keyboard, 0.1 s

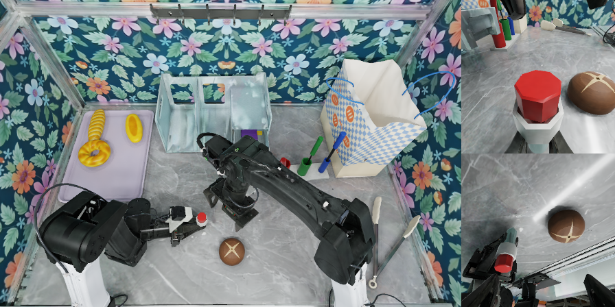R -3 712 249, -20 95 -24, 72 -2 -69, 92. L -79 808 257, 96 22 19, 20 0 -98, 21. Camera 853, 1 85 53, 100 -1 0

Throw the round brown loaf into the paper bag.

R> d5 f7 s10 i4 q2 l3 L> x11
